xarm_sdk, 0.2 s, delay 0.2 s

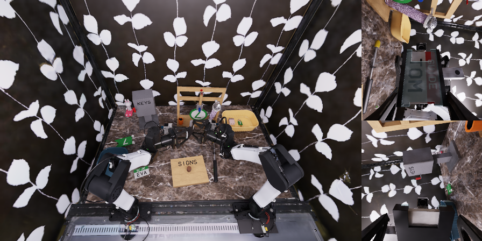R 377 -17 205, 56 82 -8, -17 2 -99, 90. L 328 32 212, 39 -92 -7, 16 -1 99, 69. Camera -131 74 873, 64 -2 -77, -1 -100 1
right.set_servo_cartesian([377.0, -17.3, 204.7, -94.6, 8.5, -34.8])
right.set_gripper_position(813)
left.set_servo_cartesian([327.9, 32.0, 211.7, 94.2, 8.2, 23.5])
left.set_gripper_position(625)

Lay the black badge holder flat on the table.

right.set_servo_cartesian([362.0, -39.2, 204.6, -94.6, 8.4, -34.7])
right.set_gripper_position(830)
left.set_servo_cartesian([322.1, 44.9, 212.3, 93.9, 8.1, 23.5])
left.set_gripper_position(521)
